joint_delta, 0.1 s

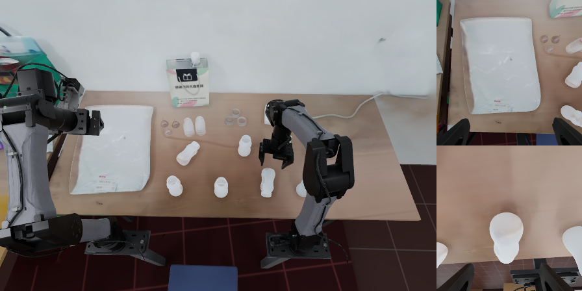R joints 12 105 80 -79 -5 21, 267 -234 100, -27 5 -96, -17 -99 0, 73. L joints 13 76 99 -83 6 11, 277 359 325, 49 3 -87, 1 -100 -3, 92. Camera -134 -46 914, 51 1 -86, 2 -100 -1

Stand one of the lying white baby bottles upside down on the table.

R503511499479490510499
